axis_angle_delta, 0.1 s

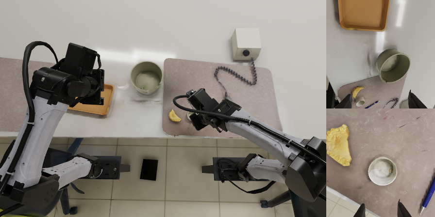R 208 -122 75, 21 13 -97, 53 -85 0, 35. L 265 235 257, 38 -4 -92, 92 -2 38, 65. Camera -2 16 871, 30 1 -95, 1 -100 -1

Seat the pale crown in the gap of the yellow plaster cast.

right position: -0.3 0.1 -0.3; rotation: -0.73 0.57 0.38 0.4; gripper: 3.5
left position: 0.1 3.6 2.2; rotation: -0.30 -0.45 0.84 5.1; gripper: 6.4
